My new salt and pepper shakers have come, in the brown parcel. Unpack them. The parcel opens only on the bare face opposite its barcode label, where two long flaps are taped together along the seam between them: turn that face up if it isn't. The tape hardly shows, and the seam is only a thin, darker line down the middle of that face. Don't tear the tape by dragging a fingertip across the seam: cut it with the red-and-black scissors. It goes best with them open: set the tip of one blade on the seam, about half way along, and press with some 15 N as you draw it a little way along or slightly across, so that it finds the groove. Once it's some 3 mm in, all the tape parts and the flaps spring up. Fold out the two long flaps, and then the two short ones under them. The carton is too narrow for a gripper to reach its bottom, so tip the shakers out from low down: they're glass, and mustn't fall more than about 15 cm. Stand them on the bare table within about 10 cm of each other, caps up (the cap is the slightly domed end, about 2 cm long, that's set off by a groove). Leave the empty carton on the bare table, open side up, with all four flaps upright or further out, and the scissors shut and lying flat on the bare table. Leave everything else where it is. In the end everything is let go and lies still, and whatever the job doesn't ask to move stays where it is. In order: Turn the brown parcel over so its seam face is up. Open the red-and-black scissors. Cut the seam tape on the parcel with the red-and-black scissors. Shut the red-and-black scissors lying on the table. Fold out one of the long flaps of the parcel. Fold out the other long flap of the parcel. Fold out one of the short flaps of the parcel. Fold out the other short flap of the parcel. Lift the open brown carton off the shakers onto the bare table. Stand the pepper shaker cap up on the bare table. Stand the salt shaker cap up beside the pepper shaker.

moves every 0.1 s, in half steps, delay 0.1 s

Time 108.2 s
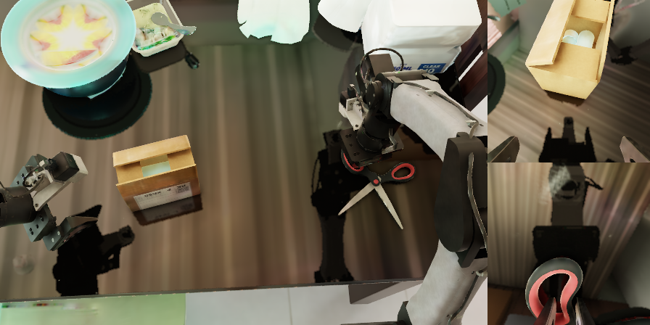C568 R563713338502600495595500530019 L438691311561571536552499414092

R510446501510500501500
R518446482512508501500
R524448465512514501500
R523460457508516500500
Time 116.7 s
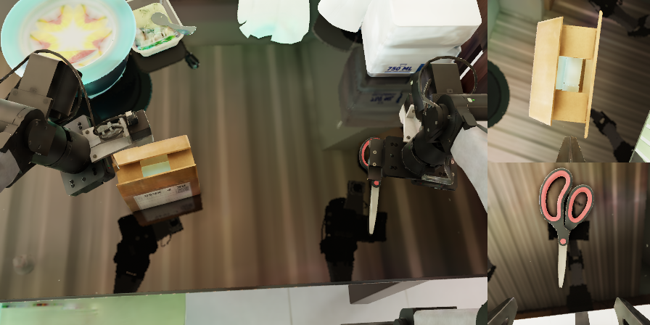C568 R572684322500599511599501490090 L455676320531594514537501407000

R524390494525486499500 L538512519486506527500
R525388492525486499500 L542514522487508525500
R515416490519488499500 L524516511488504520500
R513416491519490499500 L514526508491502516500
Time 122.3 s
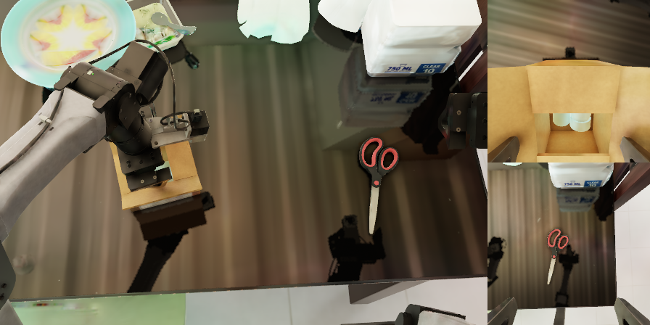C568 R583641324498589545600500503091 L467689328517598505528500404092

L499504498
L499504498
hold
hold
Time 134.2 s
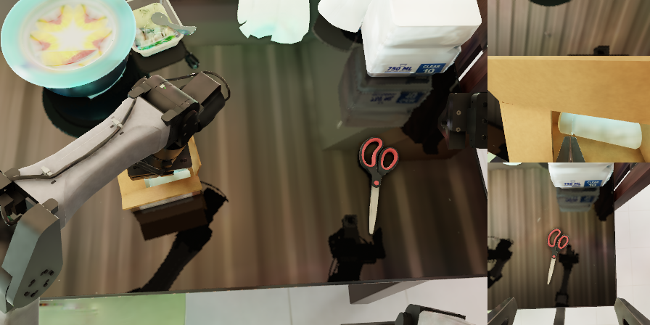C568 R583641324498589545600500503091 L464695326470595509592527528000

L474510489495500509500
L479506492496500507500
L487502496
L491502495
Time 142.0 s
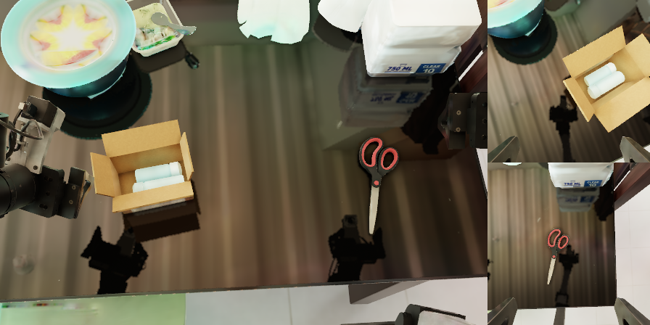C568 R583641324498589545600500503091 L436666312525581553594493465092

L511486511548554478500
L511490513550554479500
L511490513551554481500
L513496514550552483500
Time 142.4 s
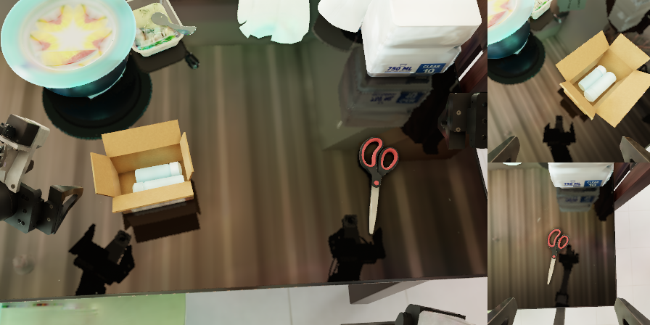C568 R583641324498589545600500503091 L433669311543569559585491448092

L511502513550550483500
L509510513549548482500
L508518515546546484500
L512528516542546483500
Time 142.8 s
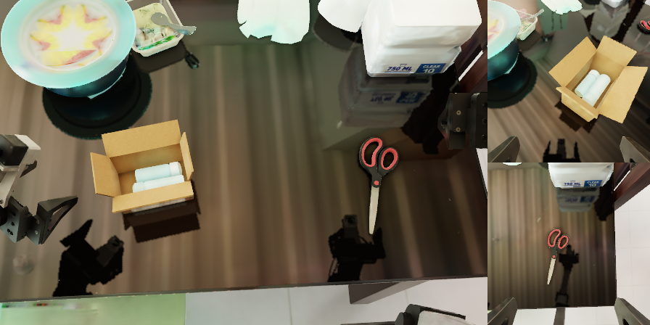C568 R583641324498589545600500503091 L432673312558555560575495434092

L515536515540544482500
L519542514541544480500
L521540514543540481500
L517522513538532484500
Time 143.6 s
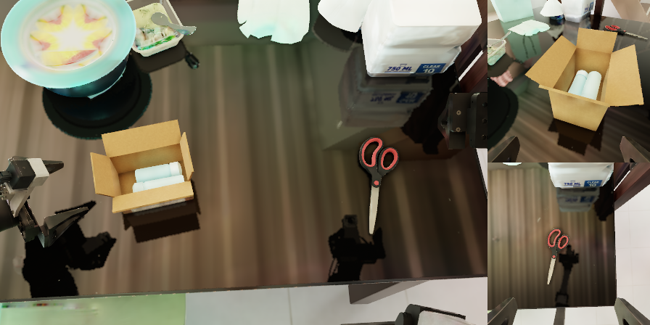C568 R583641324498589545600500503091 L435689315579536550553501415092

L518512503520518487500
L515504500516514488500
L516502496513512489500
L518506495510512488500
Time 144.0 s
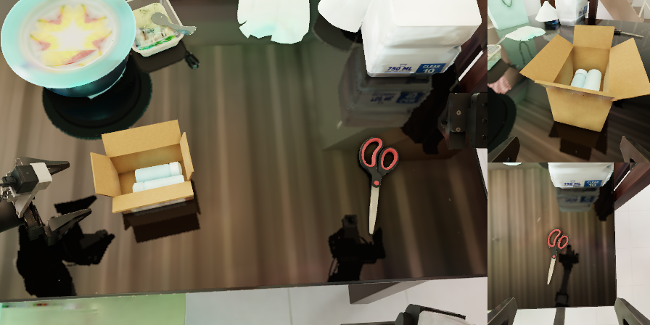C568 R583641324498589545600500503091 L435692316581532549549505413092

L519512493506512487500
L521514493504512487500
L519510493504510487500
L517504490503510488500
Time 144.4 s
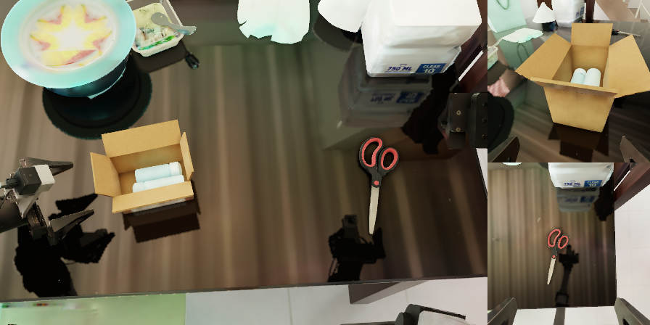C568 R583641324498589545600500503091 L436694317583530547547506412092

L515500492503508488500
L513498491503508488500
L513498491501508488500
L513498491501506488500
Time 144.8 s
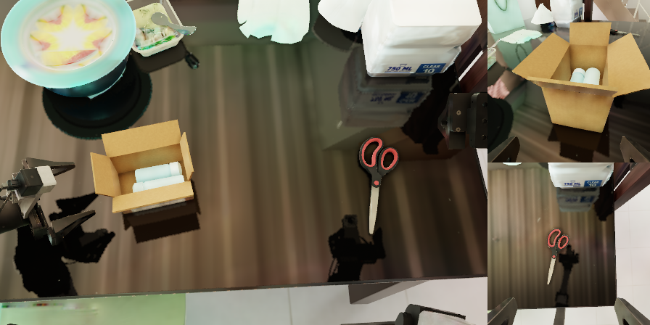C568 R583641324498589545600500503091 L436694317584530546547507412092

L513496491501506488500
L510496493501506490500
L508498494500504494500
L505500497
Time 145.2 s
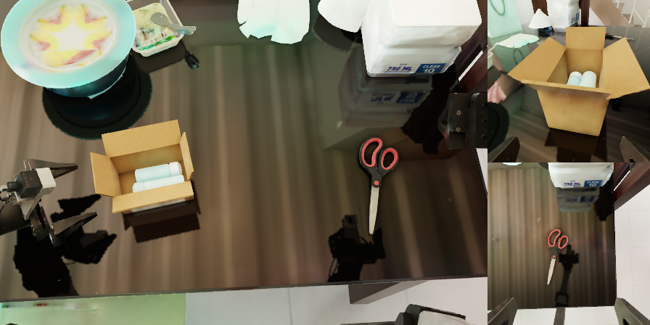C568 R583641324498589545600500503091 L437694316586526544545505411092

hold
hold
hold
hold
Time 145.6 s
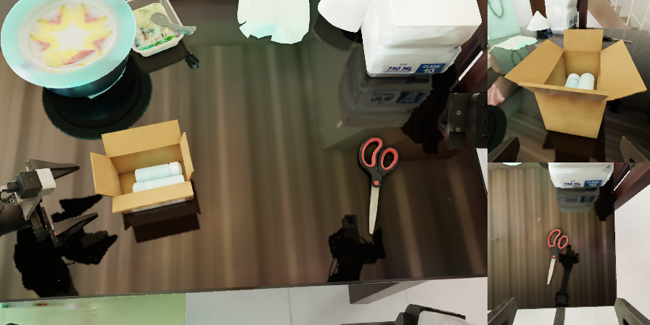C568 R583641324498589545600500503091 L438694316586525544544505410092

L506502510502496501500
L511504520504494501500
L523506523
L523504529503494503500
L520508531503492505500
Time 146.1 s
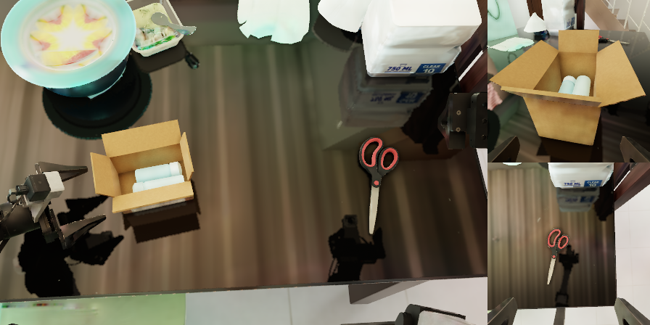C568 R583641324498589545600500503091 L443695315588523542542505409092

L506508529500490506500
L500508529500488508500
L498508531500488508500
L503512528498490508500
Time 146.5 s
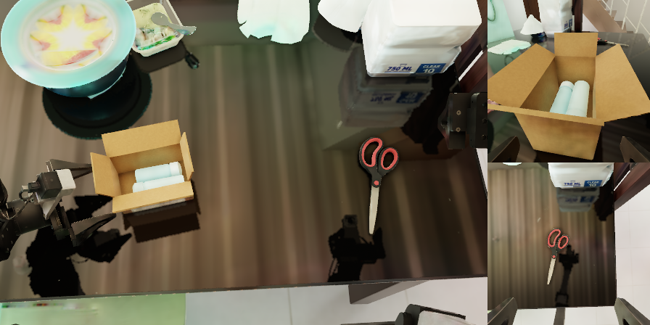C568 R583641324498589545600500503091 L446695317588522542542505409092

L503516526496490505500
L499514525498490506500
L494512527500490506500
L491508533500490508500
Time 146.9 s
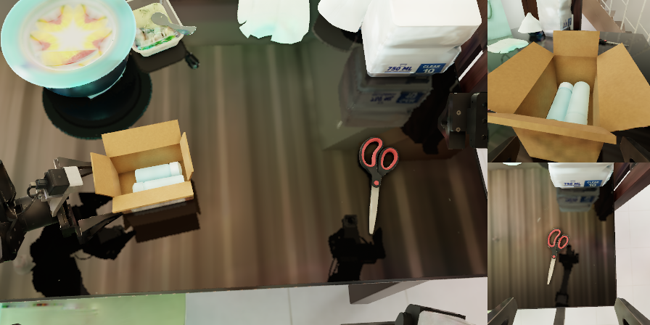C568 R583641324498589545600500503091 L448697318589523540541503409092

L489506530500490508500
L489504530502490509500
L488502528502490507500
L488502528502490507500
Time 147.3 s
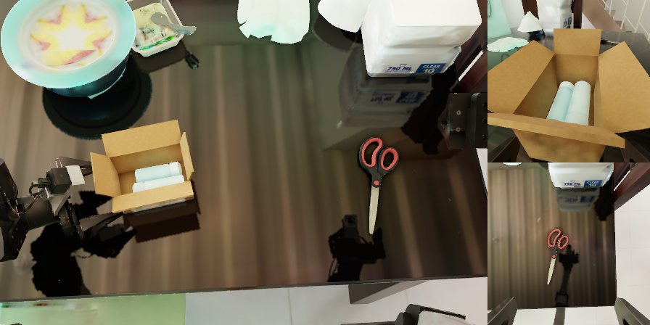C568 R583641324498589545600500503091 L448698318589523540541502409092

L488502528502490507500
L488500528502490507500
L489500524502490507500
L493500517503494505500
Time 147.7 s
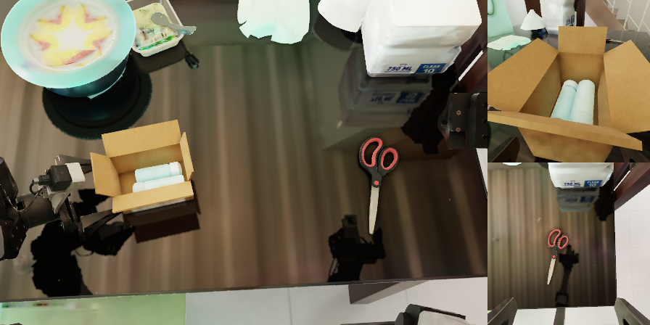C568 R583641324498589545600500503091 L447698320587525543543503410092

L495500509
L498500506
hold
hold
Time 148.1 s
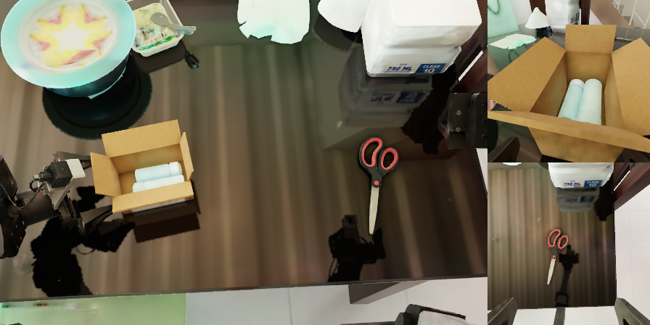C568 R583641324498589545600500503091 L447698321586525544545504411092

L503502497498506499500
L508506492494514498500
L512506493492522498500
L518508488488532497500
L521508491488532497500
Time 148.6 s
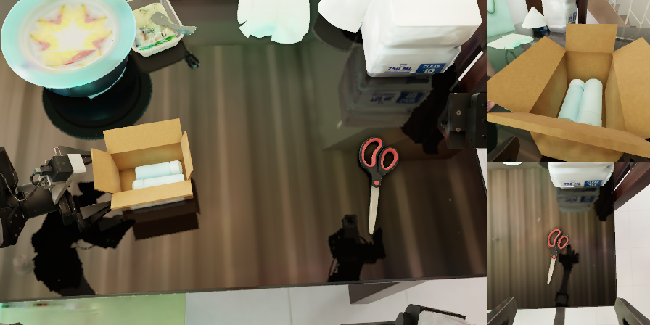C568 R583641324498589545600500503091 L447698324588527538539504408092

L523508492489532495500
L530508483490524493500
L533508478491516493500
L531504478494510492500
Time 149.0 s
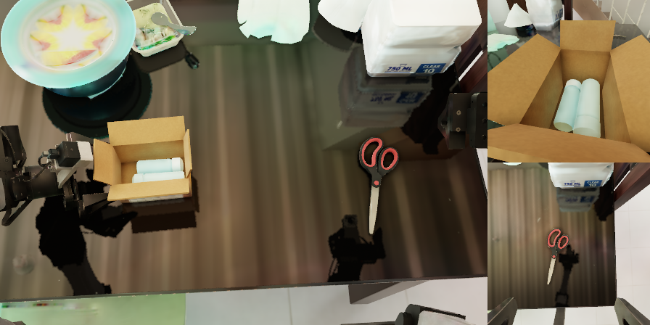C568 R583641324498589545600500503091 L451699327592528527528503404092

L526504482494506492500
L518506482491504493500
L517510478490502493500
L518512474490502493500
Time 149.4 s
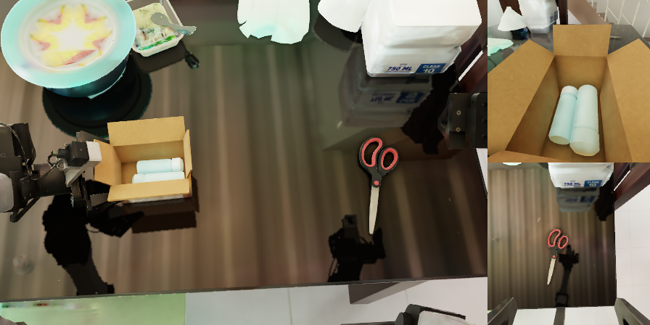C568 R583641324498589545600500503091 L453699327593527526526504403092

L520514472489502495500
L520514472487504494500
L518512472487506494500
L514512471487506494500
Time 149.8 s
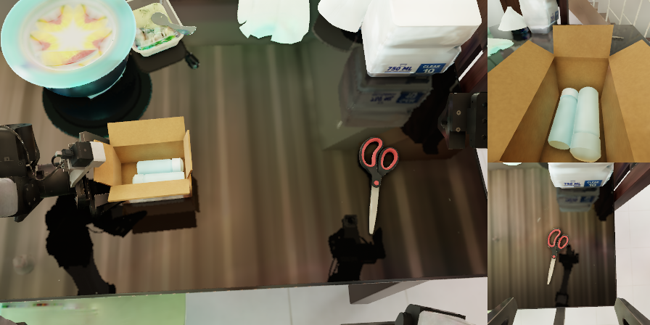C568 R583641324498589545600500503091 L455699327592527527527504404092

L513510470489506495500
L511510470490506493500
L511510470490506493500
L511510470490506493500
L511508470490506493500
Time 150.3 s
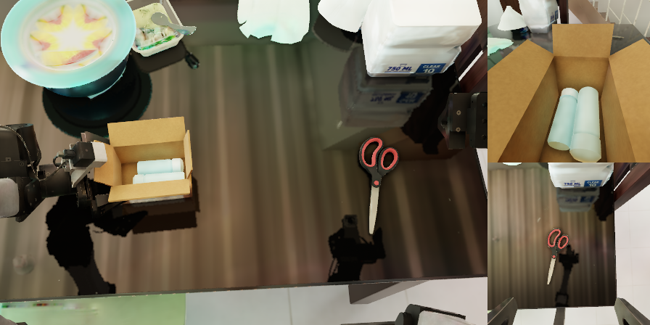C568 R583641324498589545600500503091 L455700327592528527527504404092

L510506474490504493500
L507502481491504493500
L503500488493502496500
L501498496
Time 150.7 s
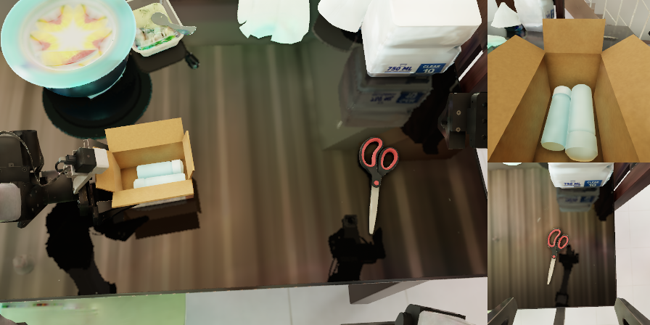C568 R583641324498589545600500503091 L456701324593527524525501403092

L501496498
L501496498
hold
hold
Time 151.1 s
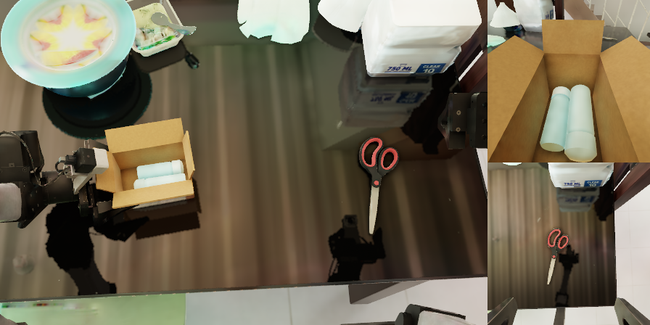C568 R583641324498589545600500503091 L456701324593527524525500403092

hold
hold
hold
hold
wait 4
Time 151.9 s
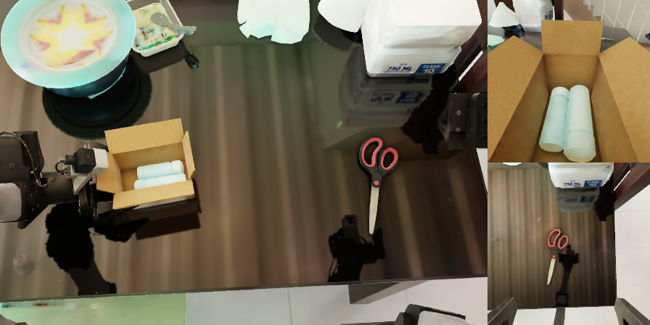C568 R583641324498589545600500503091 L456701324594526523525499403092

L499498502
hold
L499498504502500501478
L499498504502500501478
L499498502502500501487
L499498502502500501491
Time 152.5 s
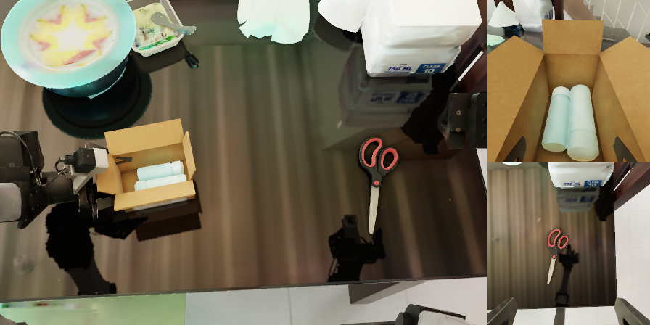C568 R583641324498589545600500503091 L456701324594526523525498403080

L499498502502500501491
L499498502504500501491
L500492494496500501490
L499484483485500502490
L490472476486498513490
L480462476489498524490
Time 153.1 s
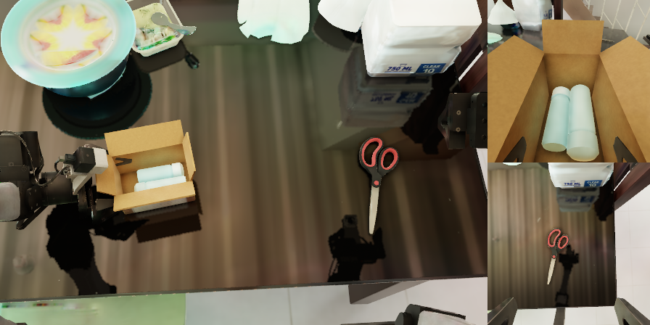C568 R583641324498589545600500503091 L456699321593528522525492403080

L460456489500494537490
L441454502508494544490
L429452507514494547490
L421452509513494549490
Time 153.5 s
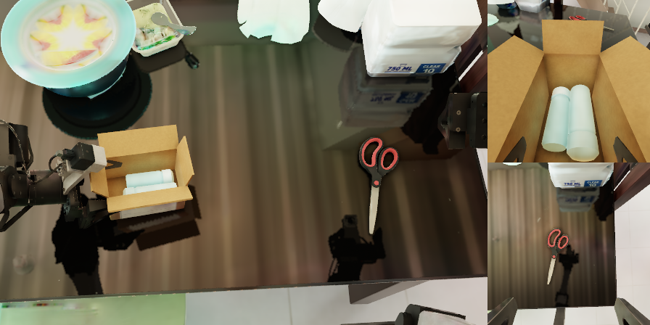C568 R583641324498589545600500503091 L451693320585547523529495404080

L420448504513498551490
L420444503510502553490
L420438504508504552490
L420436504508506554490
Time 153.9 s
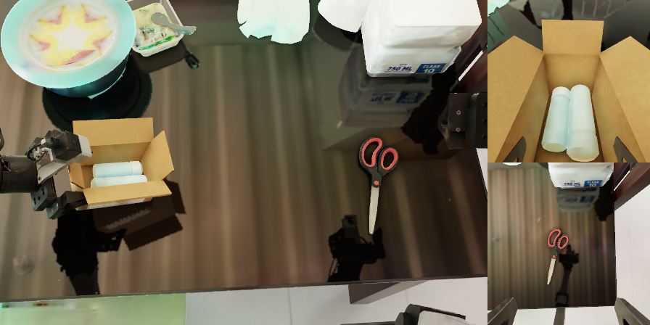C568 R583641324498589545600500503091 L440686321571566525530505405080

L420436503506508554490
L421436501504510553490
L419436498502512552490
L417442500500514552490
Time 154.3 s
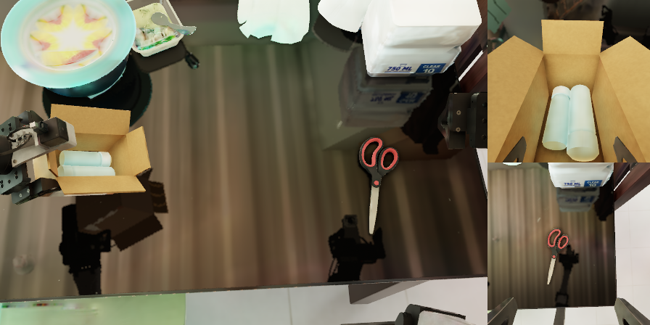C568 R583641324498589545600500503091 L430675323554581524524513404080

L418452504496514551490
L417462508492514550490
L415472514490514549490
L413474515493516548490
